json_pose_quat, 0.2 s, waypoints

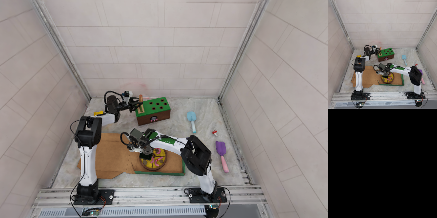R 207 32 64, 4 10 -99, -98 21 -2, 11. L 542 88 189, 34 -94 4, 94 34 2, 37. Camera -122 -58 893, 64 -2 -77, -2 -100 1
{"right": {"position": [0.207, 0.032, 0.064], "rotation": [0.050, -0.629, 0.775, 0.027], "gripper": 0.011}, "left": {"position": [0.542, 0.088, 0.189], "rotation": [0.594, 0.406, 0.563, -0.407], "gripper": 0.037}}

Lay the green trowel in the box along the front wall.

{"right": {"position": [0.206, 0.040, 0.037], "rotation": [0.047, -0.636, 0.769, 0.040], "gripper": 0.007}, "left": {"position": [0.540, 0.089, 0.183], "rotation": [0.582, 0.401, 0.572, -0.417], "gripper": 0.038}}
